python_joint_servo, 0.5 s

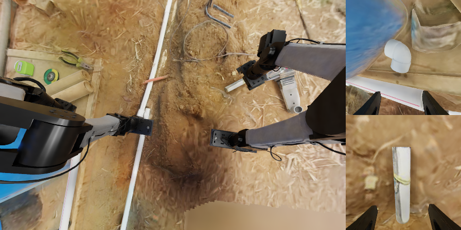R joints -2 106 54 -33 7 52, 310 -281 71, 8 -13 -99, -81 -58 1, 72. L joints 76 78 49 -51 -28 -1, -14 510 185, -41 27 -87, 88 -12 -46, 59. Camera 49 7 649, 5 8 -100, 15 -99 -7
right.servo_j([-0.033, 1.852, 0.936, -0.569, 0.126, 0.908])
right.gripper.move(0.072)
left.servo_j([1.319, 1.370, 0.857, -0.884, -0.489, -0.020])
left.gripper.move(0.059)

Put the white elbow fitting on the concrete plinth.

right.servo_j([-0.034, 1.958, 0.906, -0.427, 0.145, 0.915])
right.gripper.move(0.070)
left.servo_j([1.362, 1.733, 1.172, -1.119, -0.482, 0.079])
left.gripper.move(0.053)
